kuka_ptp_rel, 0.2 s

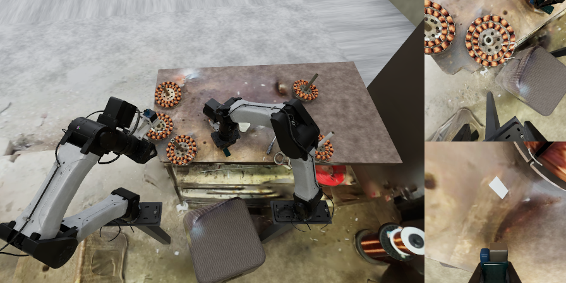R joints 45 118 84 -55 -1 20, 269 -35 33, -1 3 -100, 42 -91 -4, 21. L joints -23 50 64 -80 8 8, 148 220 228, 31 -28 -91, -56 -82 6, 50. Camera -198 22 862, 51 -1 -86, -1 -100 0

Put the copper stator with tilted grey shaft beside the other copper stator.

R: PTP_REL {A1 -0.04, A2 0.48, A3 -0.27, A4 0.44, A5 0.00, A6 -0.10}
R: GRIP(0.0)
L: PTP_REL {A1 -0.02, A2 0.00, A3 -0.06, A4 0.02, A5 -0.01, A6 -0.01}
L: GRIP(49.9)
